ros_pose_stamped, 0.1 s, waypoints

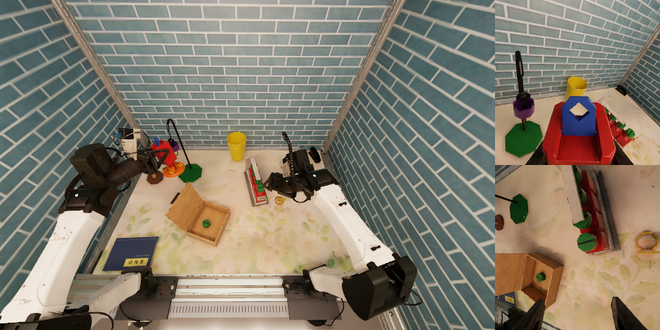R 310 -167 223, 42 42 -81, -5 -87 -48, 66. L 356 230 383, 84 -50 -20, -44 -86 27, 46. Camera -58 -60 801, 64 -1 -77, -1 -100 1
right_pose: {position: {x: 0.3103, y: -0.1670, z: 0.2234}, orientation: {x: -0.947, y: 0.075, z: -0.200, w: 0.239}}
right_gripper: {position: 0.0661}
left_pose: {position: {x: 0.3555, y: 0.2300, z: 0.3830}, orientation: {x: 0.767, y: -0.096, z: 0.582, w: 0.251}}
left_gripper: {position: 0.0462}

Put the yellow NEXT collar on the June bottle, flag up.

right_pose: {position: {x: 0.3182, y: -0.1802, z: 0.2129}, orientation: {x: -0.943, y: 0.064, z: -0.266, w: 0.191}}
left_pose: {position: {x: 0.3604, y: 0.2465, z: 0.3687}, orientation: {x: 0.763, y: -0.107, z: 0.605, w: 0.200}}
left_gripper: {position: 0.0357}
